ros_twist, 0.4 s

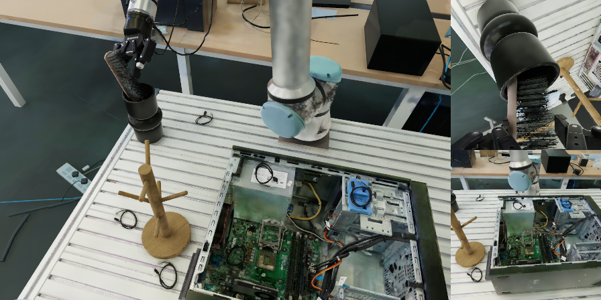R 142 -504 227, 85 5 -52, 16 92 35, 57. Camera 752 -74 742, -62 -16 -77, -25 97 0

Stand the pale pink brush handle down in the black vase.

twist: {linear: {x: -0.046, y: 0.007, z: 0.020}, angular: {x: 0.00, y: 0.04, z: -0.01}}
gripper: {position: 0.088}
